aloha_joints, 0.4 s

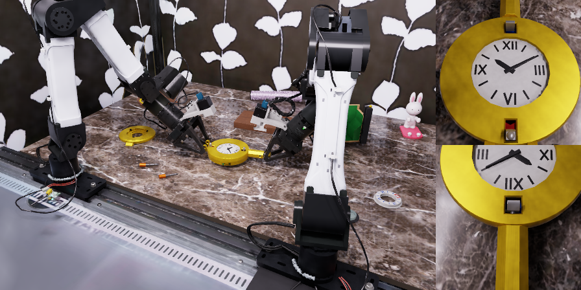R joints 18 117 73 -44 -39 -86, 313 -89 28, -17 61 -77, 97 25 -2, 28. L joints -21 94 34 5 38 41, 269 84 30, 17 -74 -65, -97 -25 2, 47. Camera -500 -400 527, 76 44 -48, 49 -87 -1
[-0.371, 1.644, 0.602, 0.084, 0.671, 0.724, 0.50, 0.319, 2.034, 1.268, -0.771, -0.683, -1.498, 0.30]

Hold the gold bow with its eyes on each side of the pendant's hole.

[-0.369, 1.636, 0.610, 0.084, 0.675, 0.738, 0.52, 0.316, 2.025, 1.270, -0.772, -0.687, -1.504, 0.29]
